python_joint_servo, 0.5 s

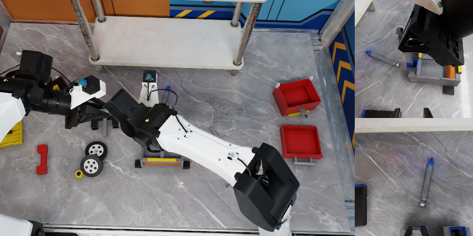R joints 55 111 91 -40 34 47, 349 24 134, 68 -1 -73, -1 -100 0, 10. L joints -5 90 69 -48 52 65, 316 139 178, 14 -81 -57, -99 -16 -1, 23. Camera -43 -40 890, 43 -1 -90, 2 -100 2
right.servo_j([0.952, 1.946, 1.585, -0.706, 0.590, 0.813])
right.gripper.move(0.010)
left.servo_j([-0.095, 1.565, 1.200, -0.845, 0.915, 1.130])
left.gripper.move(0.023)

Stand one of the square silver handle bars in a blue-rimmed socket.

right.servo_j([0.958, 1.944, 1.558, -0.693, 0.578, 0.807])
right.gripper.move(0.000)
left.gripper.move(0.024)
